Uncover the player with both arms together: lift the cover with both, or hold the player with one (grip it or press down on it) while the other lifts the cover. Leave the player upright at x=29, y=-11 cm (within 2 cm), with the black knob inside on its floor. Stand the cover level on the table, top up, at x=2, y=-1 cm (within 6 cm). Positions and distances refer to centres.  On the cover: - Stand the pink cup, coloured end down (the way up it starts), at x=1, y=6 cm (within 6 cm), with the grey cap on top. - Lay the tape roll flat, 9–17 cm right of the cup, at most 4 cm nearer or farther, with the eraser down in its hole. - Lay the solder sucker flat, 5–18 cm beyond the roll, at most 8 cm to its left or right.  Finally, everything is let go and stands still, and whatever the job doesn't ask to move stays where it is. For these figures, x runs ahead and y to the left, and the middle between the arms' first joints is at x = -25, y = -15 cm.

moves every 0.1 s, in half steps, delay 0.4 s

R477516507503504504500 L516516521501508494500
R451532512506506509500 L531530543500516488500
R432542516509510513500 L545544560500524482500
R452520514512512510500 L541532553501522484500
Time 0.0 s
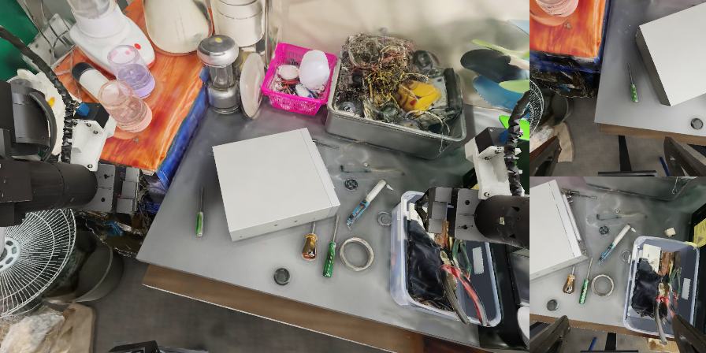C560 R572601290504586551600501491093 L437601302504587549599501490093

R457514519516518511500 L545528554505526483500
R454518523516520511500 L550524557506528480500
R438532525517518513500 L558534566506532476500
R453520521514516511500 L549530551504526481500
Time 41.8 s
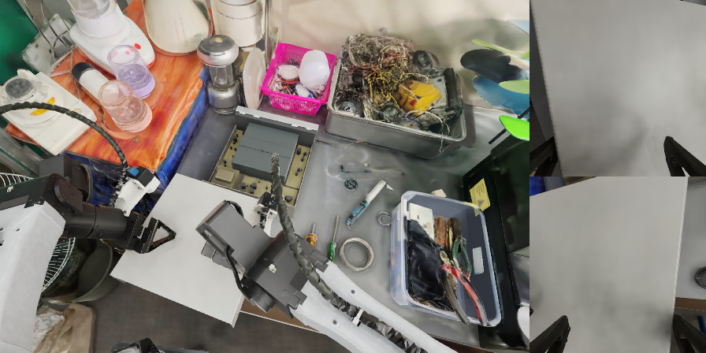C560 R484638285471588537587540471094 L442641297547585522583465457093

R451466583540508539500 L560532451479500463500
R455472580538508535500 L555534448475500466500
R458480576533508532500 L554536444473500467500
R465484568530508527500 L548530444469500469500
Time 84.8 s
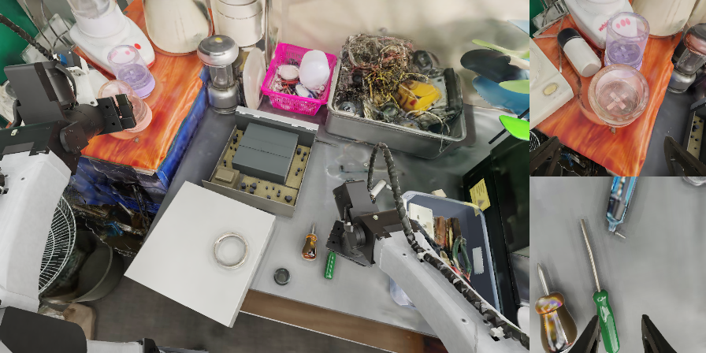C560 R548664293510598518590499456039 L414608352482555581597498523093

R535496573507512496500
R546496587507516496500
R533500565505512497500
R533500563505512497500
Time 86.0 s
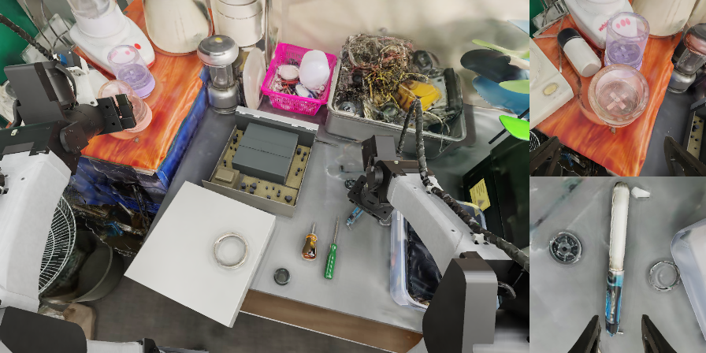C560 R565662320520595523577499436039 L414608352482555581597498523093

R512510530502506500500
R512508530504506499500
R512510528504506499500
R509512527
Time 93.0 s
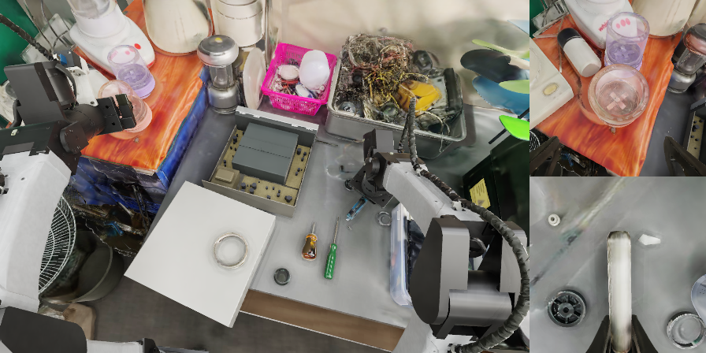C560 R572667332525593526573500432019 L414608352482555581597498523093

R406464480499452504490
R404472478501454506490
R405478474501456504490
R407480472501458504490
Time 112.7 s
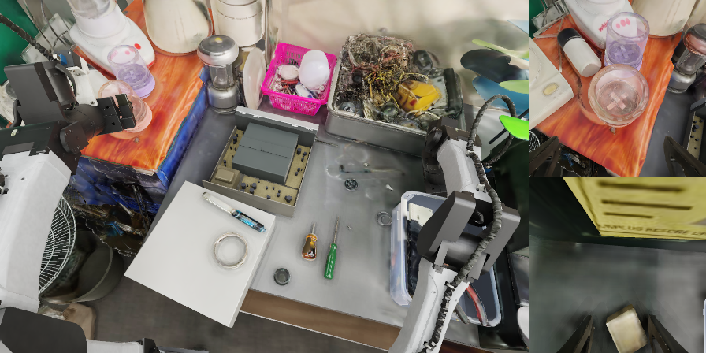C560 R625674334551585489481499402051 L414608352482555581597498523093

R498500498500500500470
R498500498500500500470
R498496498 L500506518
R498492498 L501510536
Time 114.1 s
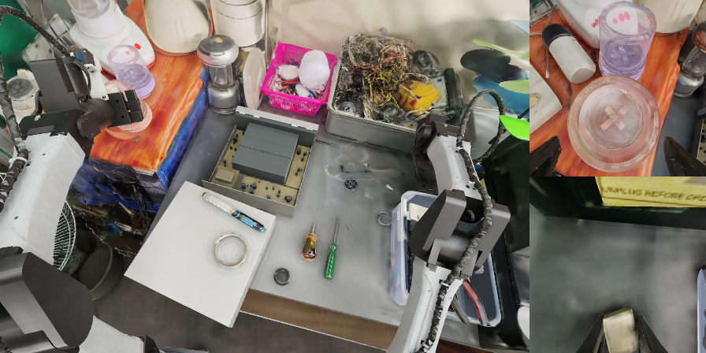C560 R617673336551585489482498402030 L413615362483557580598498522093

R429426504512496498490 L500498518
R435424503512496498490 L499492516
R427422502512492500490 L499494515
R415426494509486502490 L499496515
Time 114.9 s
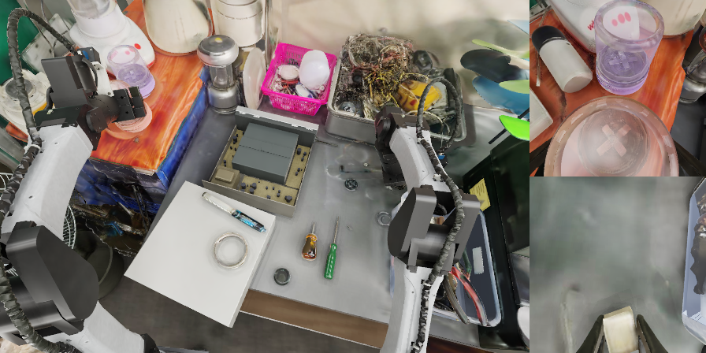C560 R594669340551586494489499401030 L412618369483556581598498522093

R406432476508476511490 L498500513
R403436474508474511490 L498500513
R404438470506472511490 L498502511
R406440468506472511490 L500502510
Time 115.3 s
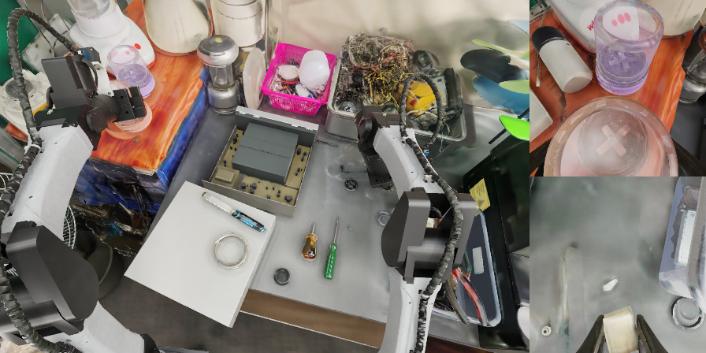C560 R582663337551586498500497400030 L412618369483556581598498522093

R408442465505472513490 L500504510
R407446461505472513490 L500504508
R433454472506480511490 L500504508
R433456470504478509490 L498504509
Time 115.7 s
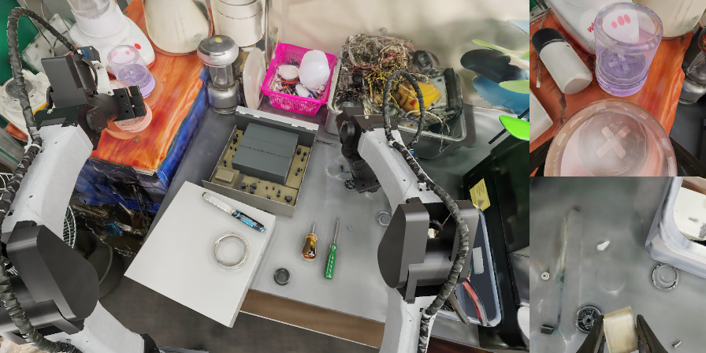C560 R568658332549587503513497401030 L412617369483556581598498522093

R428454467504478511490 L498504509
R416452457502474512490 L498504509
R428454467504478511490 L498504509
R429454463504480509490 L498504509
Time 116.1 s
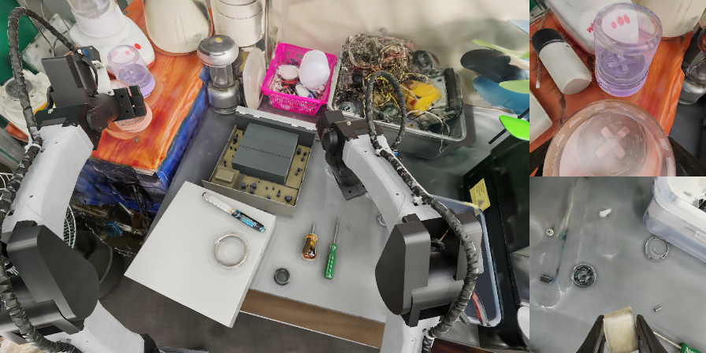C560 R557654327545589508525496403030 L412617369483556581598498521093

R428460457500480510490 L499504506
R418460447498476511490 L499502504
R434462456500482510490
R434462454500482510490
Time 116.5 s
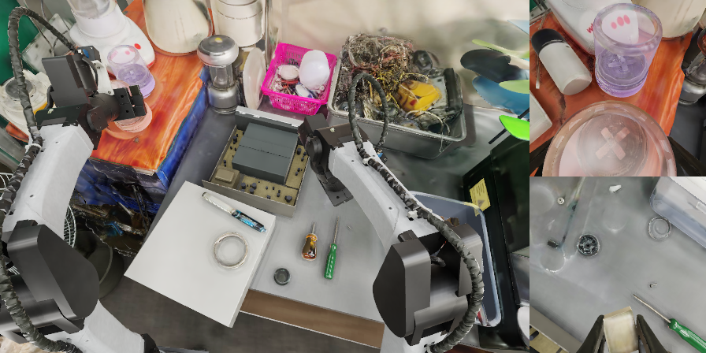C560 R546651323541590513537497407030 L412618370483556581598498521093

R433464452500482508490
R422466444498478509490
R436468454498484509490
R435470452498484511490
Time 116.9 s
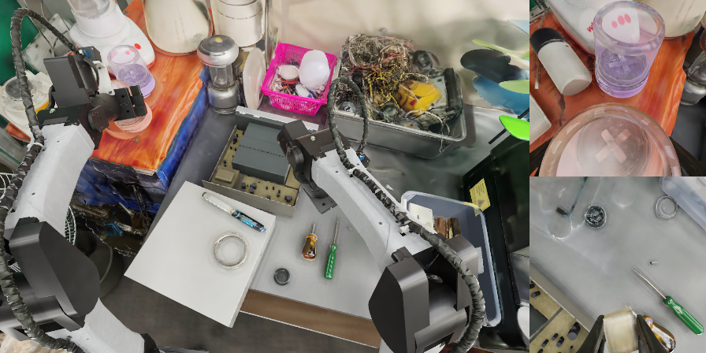C560 R536648318538591517546497411030 L412618370483556581598498522093

R435470452500486510490
R422470446500484510490
R438470453500488510490
R435470452500488510490
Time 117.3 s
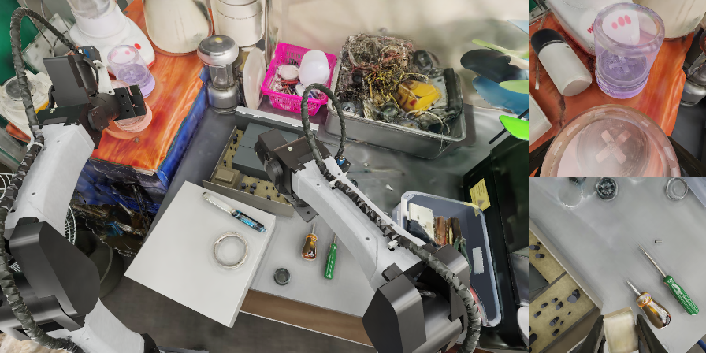C560 R525647313535592519556496417030 L411618370483556581598498522093

R436470454500488510490
R423468450500486510490
R435468458500488510490
R433472458500488510490
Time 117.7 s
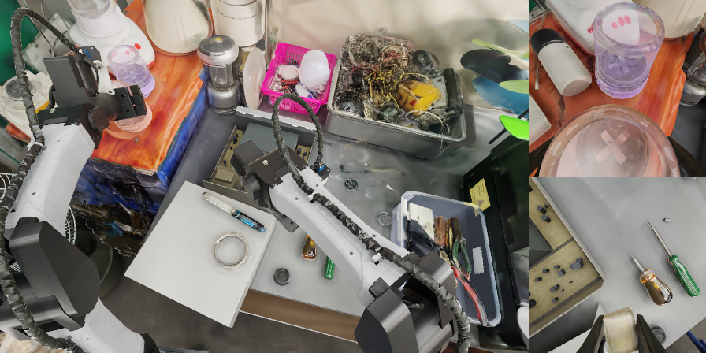C560 R515647308532592520563495423030 L412618370483556581598498522093

R432480456498488509490
R421482452496486509490
R437486459495488507490
R439490457495490507490
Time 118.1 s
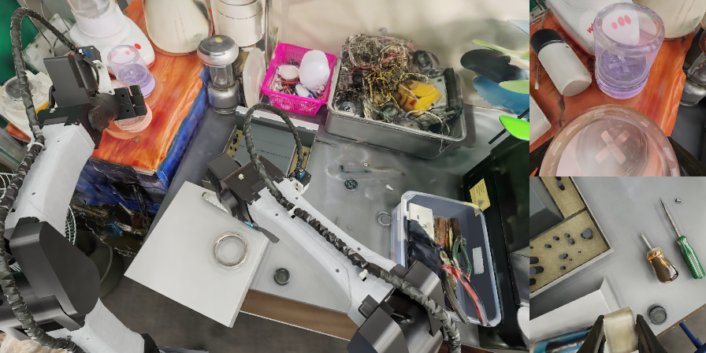C560 R505646302529593523570496428029 L412618370483556581598498522093

R445488458493490505490
R441486461495490505490
R441488461495490505490
R456488462495492505490
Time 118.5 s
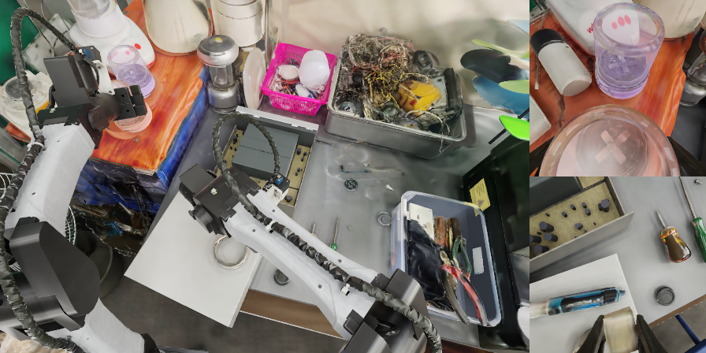C560 R495645298525594525575498434029 L412618370483556581598498522093

R469494467495494505490
R476496472495496505490
R477500476495498505490
R477502478495498505490
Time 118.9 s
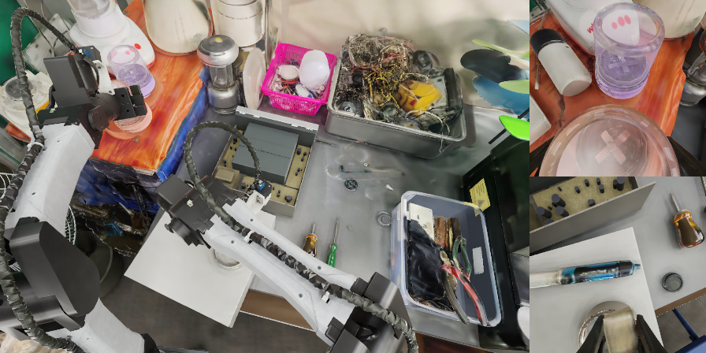C560 R487645294522594526579498439029 L412618370483556581598498522093

R475502478497498505490
R473500479497496507490
R471500479499496506490
R476498482499498506490
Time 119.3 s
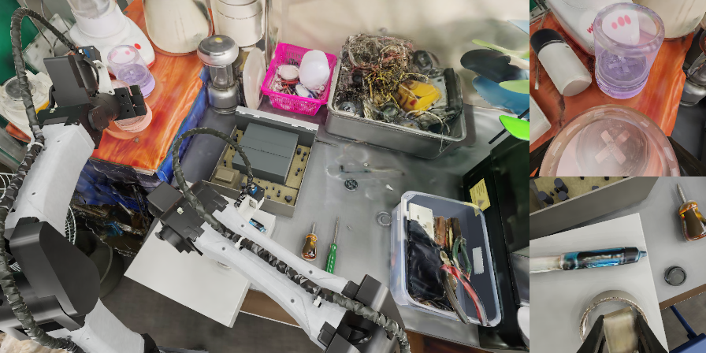C560 R484646292522594525581497441029 L412618370483556581598498522093

R483498485497500507490
R487494488497500507490
R487492488497500507490
R489492488
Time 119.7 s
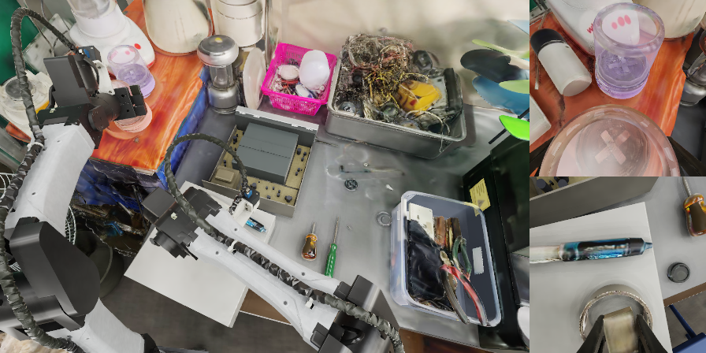C560 R482647291521594525582497442029 L412618370483556581598498522093

R489492488
R489492488
R489492488
R489492488
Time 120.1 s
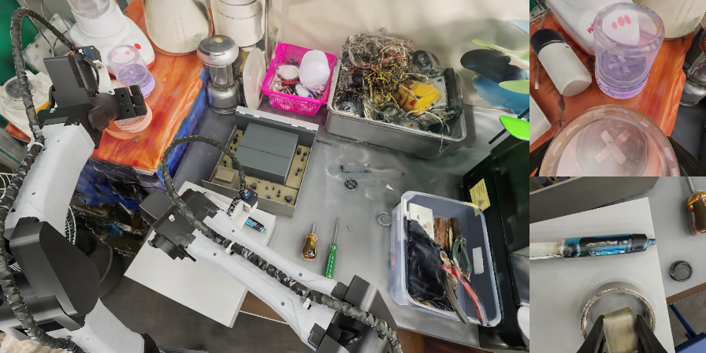C560 R481647290521595525582497443029 L412618370483556581598498522093

R490492490
R492492491
R495492495
R498490498
R498490498
R498490498
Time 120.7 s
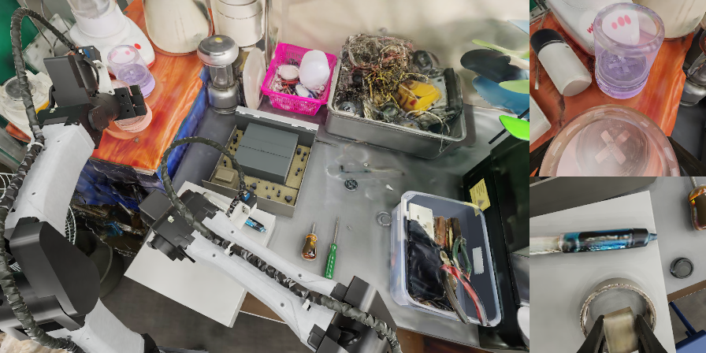C560 R481648289520595524582497443029 L412618370483556581598498522093

R498490500
R498490498
R498490500
R498490500
R498490500
R498490500
R498490500
R498492500
R500492498
R502494498
R502494498
R502500498
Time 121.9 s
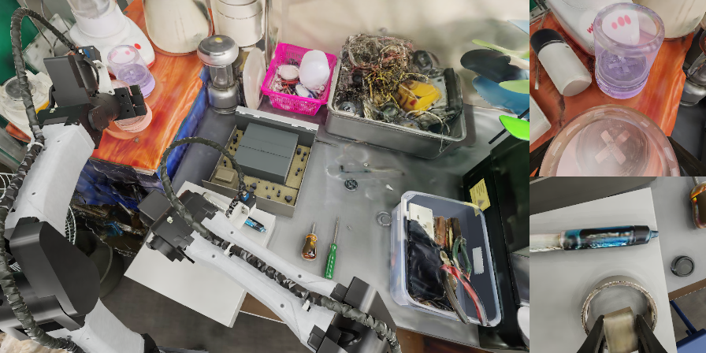C560 R480647289519595524582498443029 L412618370483556581598498522093

R502506500
R502510500
R504514499
R505518497502500500490
R504516499
R504516499
R502512500
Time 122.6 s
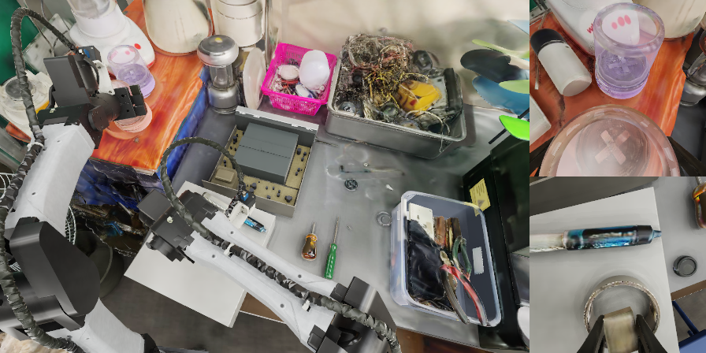C560 R480648290518595524582499443029 L412618370483556581598498522093

R504512499
R502510500
R502510500
R504510499
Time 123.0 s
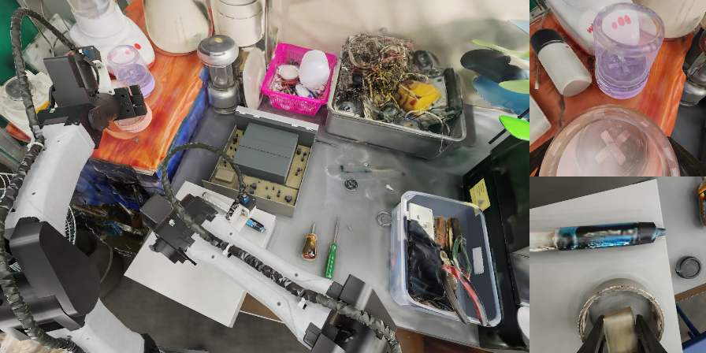C560 R480651289519595524582498443029 L412618370483556581598498522093

R504512499
R504512499
R504512499
R504514499
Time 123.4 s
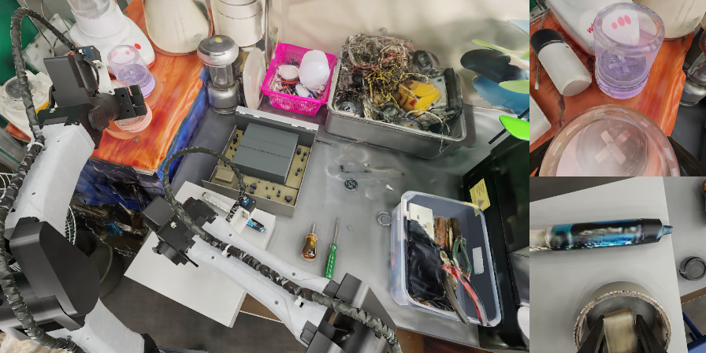C560 R480654289519595524582498443029 L412618370483556581598498522093

R505516497502500500476
R505518497502500498475
R500500500500500500476
hold
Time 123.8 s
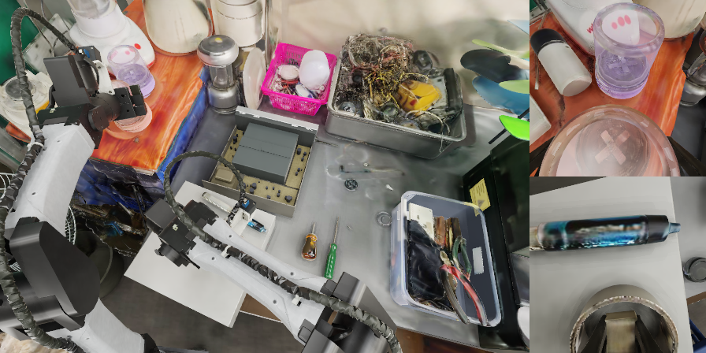C560 R480655290518595524582499443025 L412618370483556581598498522093

hold
hold
hold
hold
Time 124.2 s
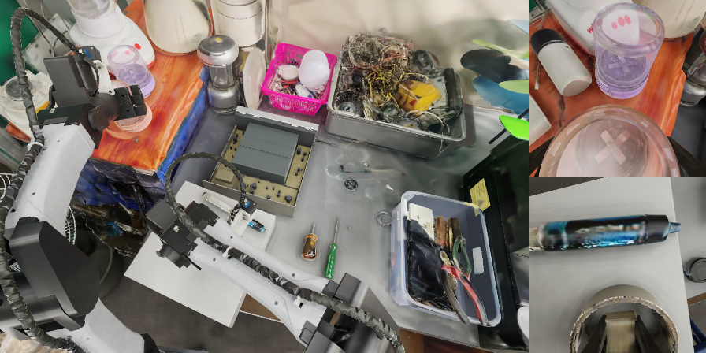C560 R480655290518595525582500442025 L412618370483556581598498522093

R502502500500500500514 L500500500500500500460
R502502500500500500511 L500500500500500500460
R502502500500500498509 L500500500500500500460
L500500500500500500460
L500500500500500500460
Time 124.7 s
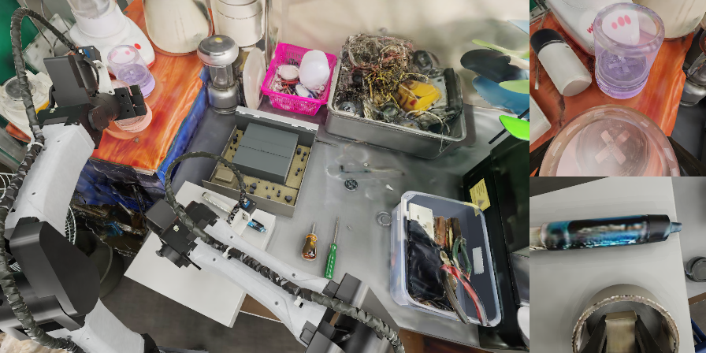C560 R479655290517595525582500442025 L412618370483556581598498522086

R502504500
R504482497
R502460498
R517438503500506498500 L500472490
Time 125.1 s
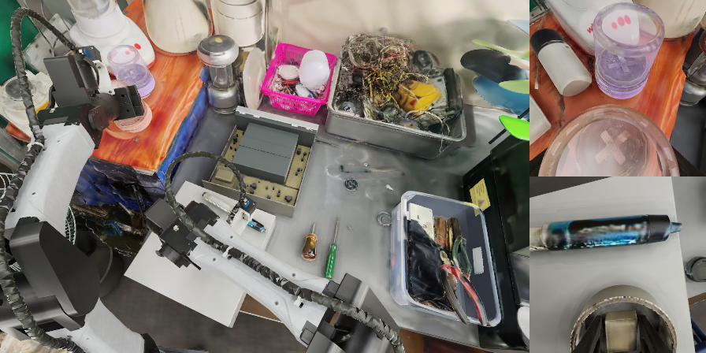C560 R479655290517595525582500442035 L412618370483556581598498522080

R534430506499510496500 L500446482
R569456509498522490500 L506440468500502500490
R593476514500530488500 L512436459502504500490
R609490523502536487500 L517438450504506501490
R611488525506536489500 L525434430507508503490
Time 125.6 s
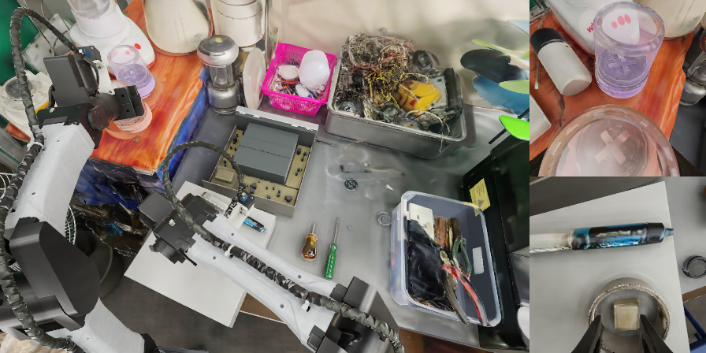C560 R478648290516595526582503442035 L412618370483557581598498522080

R607484528510536490500 L536434415509512504490
R603484526511536492500 L543444410509514504490
R605484528511536492500 L548454413507516503490
R605486528512536489500 L549464417507518503490
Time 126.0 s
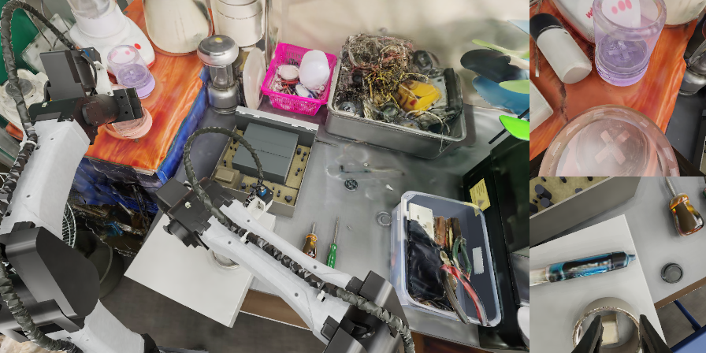C560 R489646293523595521573497432035 L413618365484562577598498522080

R603488528512536489500 L547472417505516503490
R603490526512536489500 L546474415505516503490
R603494528510536490500 L548474415505516503490
R601494527510534490500 L547474417505518503490
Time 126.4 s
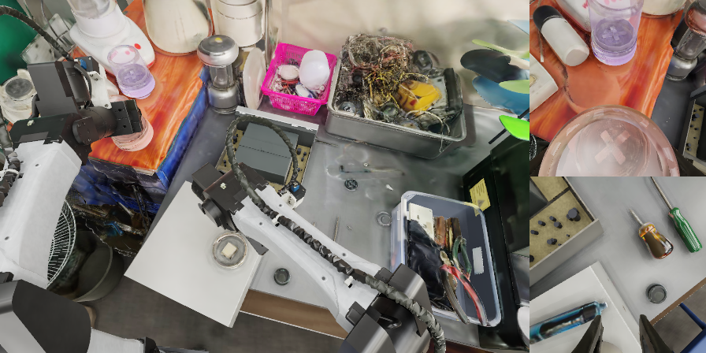C560 R503646297530594517559496419035 L418615353487563576598499518080

R599498527512532489500 L546476415504518501490
R599504525512532487500 L546480415502518502490
R594506524510530488500 L546484415502516502490
R593510526510530488500 L548488415500516502490
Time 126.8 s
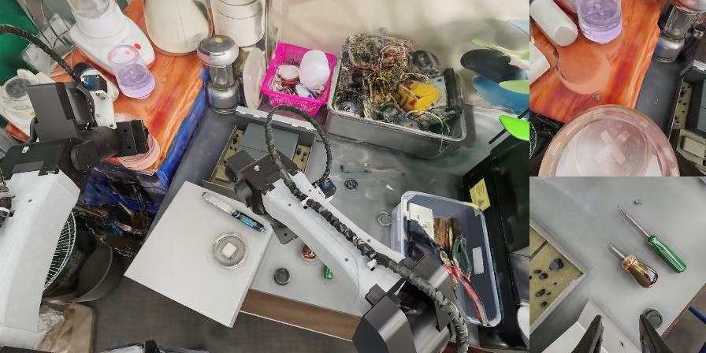C560 R518647302537592512542495410035 L424615340491566575599500512080

R593518526508530488500 L548492413500516502490
R593526525506528487500 L544494414500516502490
R592536523503528485500 L542498414500516502490
R592544523501528485500 L542500414498514500490
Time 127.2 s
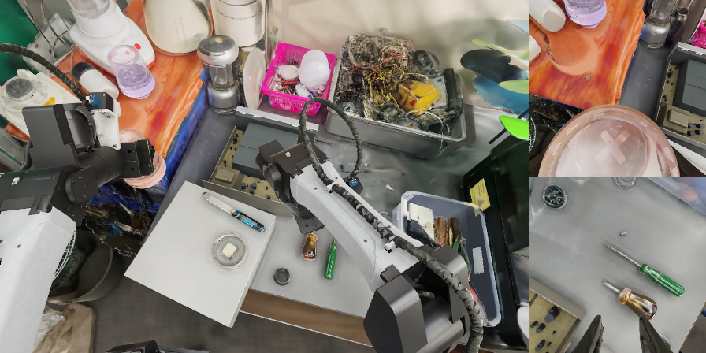C560 R531649306542591507526495404035 L431615328496567574600500506080

R590546521501528485500 L541504417498514500490
R592544523501528485500 L536510424498512500490
R592544521501528485500 L529516431498510500490
R590542521501526485500 L524518438498508500490
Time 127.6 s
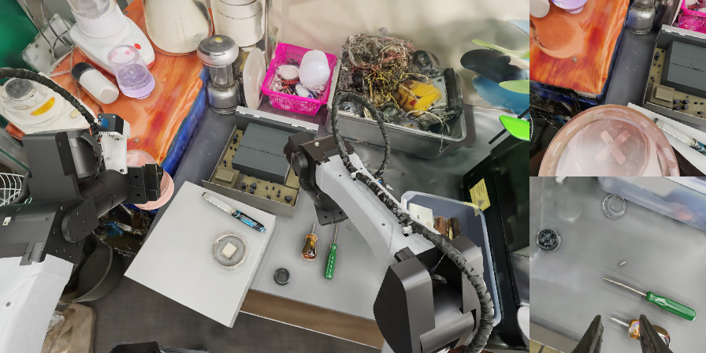C560 R544652310545589502511497401035 L437615316500569572600501499080

R590540523503526485500 L521522449
R589534527505526485500 L516526456
R583528528505526485500 L511526465502500500490
R563520522504518487500 L506518476
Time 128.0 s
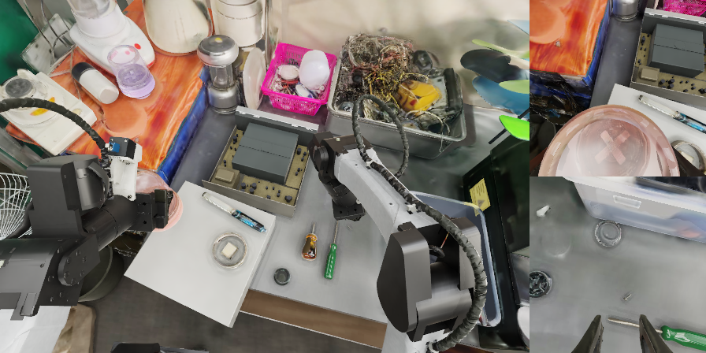C560 R557659313548587494495496400035 L444617305506571570600501491080

R541510510502510489500 L503520483
R523500504502504491500 L501526485506498499490
R516498501502502491500 L502528487508498498490
R515498501502502491500 L501512496510498498490
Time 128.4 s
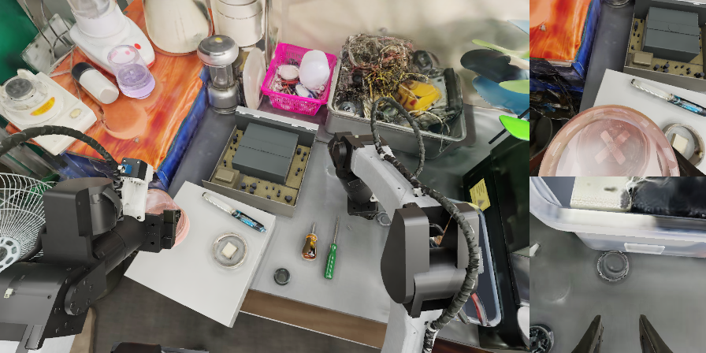C560 R568665317550586487481496402035 L447622298507573568599501488080

R515498501500502492500 L502502502514498497490
R515498501500502492500 L503498504514498497490
R515498501500500492500 L502502502514498497490
R514498499498500492500 L502504500512498498490
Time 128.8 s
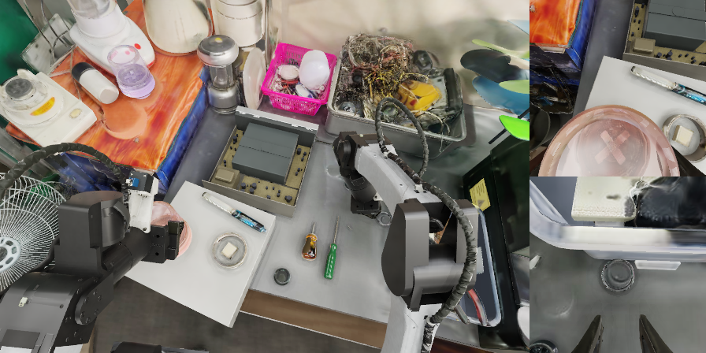C560 R571666317550585486479497402035 L447628295507575565599501488080

R516500497498500492500 L502504500512498500490
R514500497498500492500 L502504500512498500490
R514500497498500492500 L502500502512498498490
R514500497498500492500 L500500502510498498490
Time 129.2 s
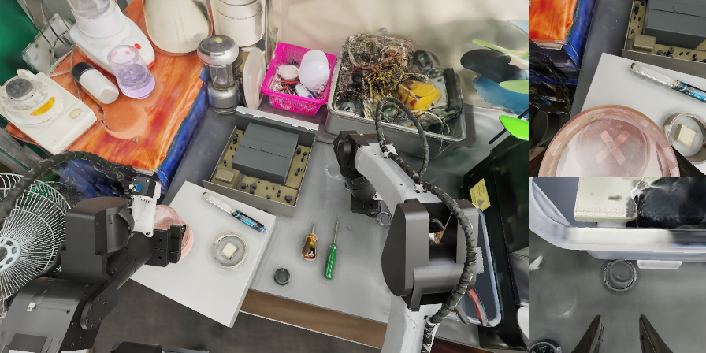C560 R571666318551585487478498402035 L448630295507575566599501488080

R516500497498500492500 L500500502508498498490
R514500497498500492500 L500500502508498498490
R514500497499500494500 L500500500506498499490
R511502496 L498500500506498499490
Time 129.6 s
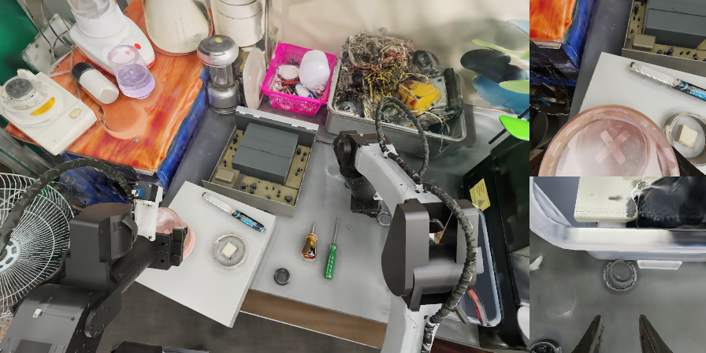C560 R571666318551585487478498402035 L448632294507573568599502488080

R511502496
R511502496 L498500498506498499490
R511502496
R511502496 L498500498506500499490
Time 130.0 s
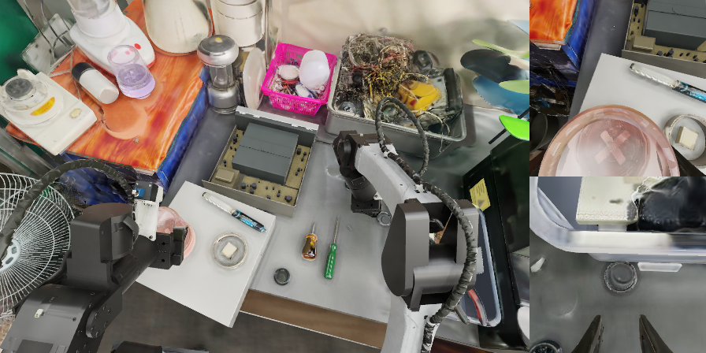C560 R571665318552585487478498402035 L448632294507573568599502489080

R511502496 L498500498506500499490
R511502496
R511502496
R509502496
R507502495
R505502495
R503504495
R503504495
R503504495
R503504495
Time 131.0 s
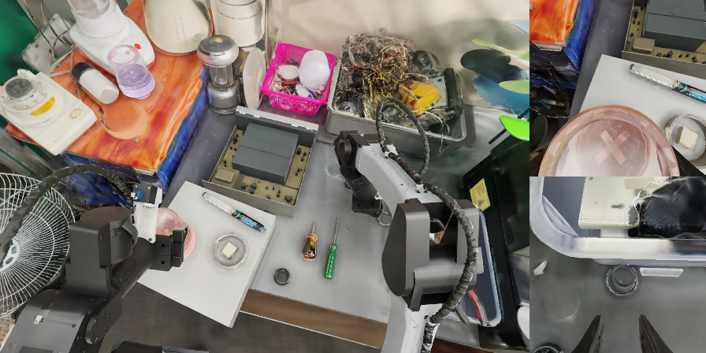C560 R572665318553584487478499402035 L448632294507571570599502489080

R503504495
R501502496
hold
hold
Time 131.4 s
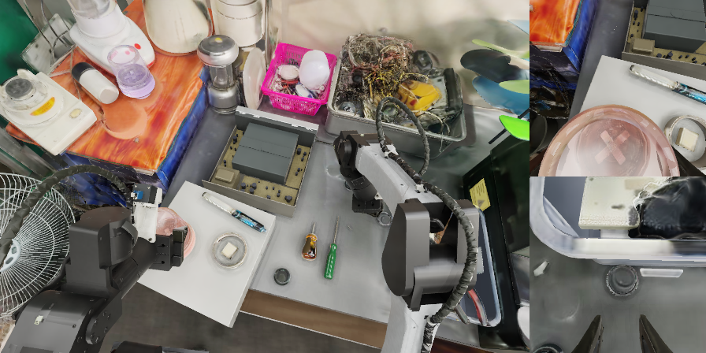C560 R572665318553584487478499402035 L448631294507571570599502489080

hold
R504504497498500500527
R507508495498500500527
R509510494498500498515
R511512496
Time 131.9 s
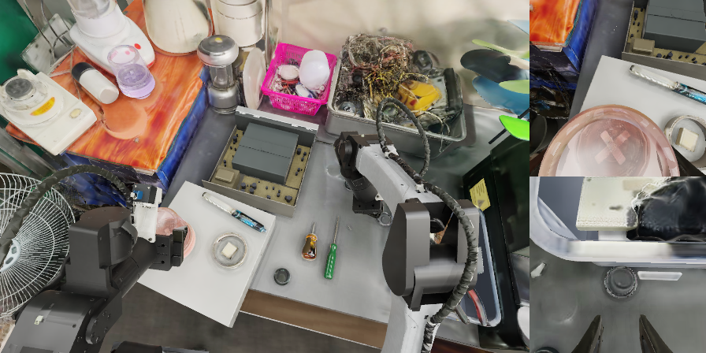C560 R572666318553584487478499402035 L448632294507571570599501489080

R510510498
R510510498
R510510498
R512508500
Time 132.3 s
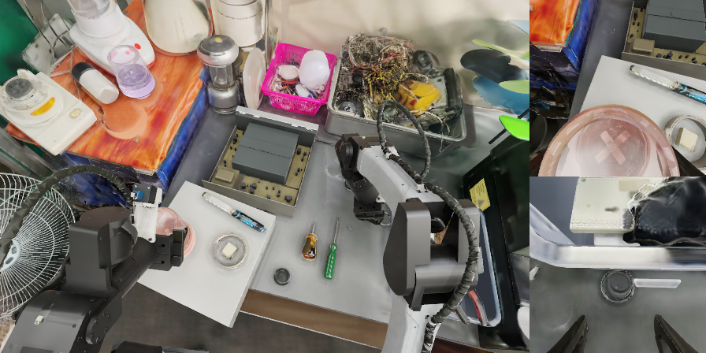C560 R573667317553583485477498403061 L448632294507571570599502489080

R510506500
R510504500500498500500
R511504502
R509502502
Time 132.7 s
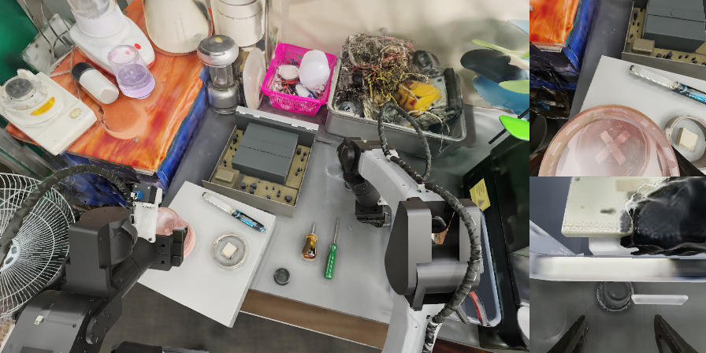C560 R575669315554583485477497403061 L448632294507571570599502489080

R510506498
R510506498500498498500
R510504500
R511504502
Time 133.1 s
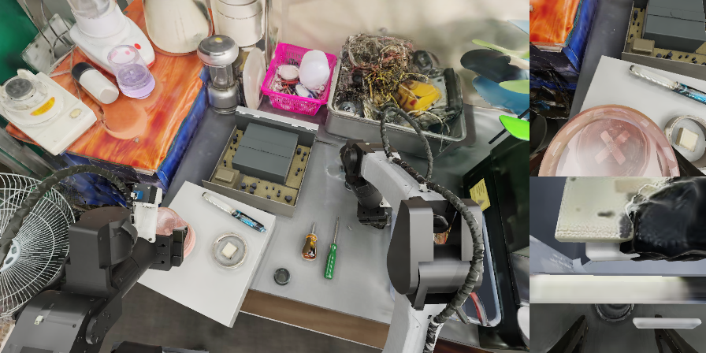C560 R577671315554583484477496403061 L448632294507571570599502489080

R510508500
R508508498
R504510501
R503510504500498500500
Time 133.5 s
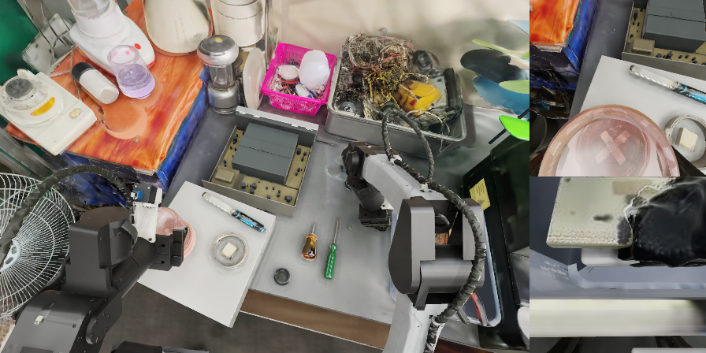C560 R578672314554582484477496403061 L448632294507571570599502489080

R503510504
R502516500
R502522498
R500500500500500500500
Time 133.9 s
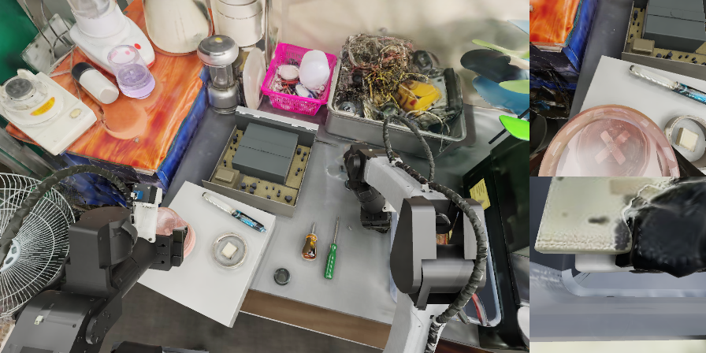C560 R580674313555582483477496403061 L448632294507571570599502489080

R500500500500500500500
hold
hold
R498500500500500502460 L500500500500500500514
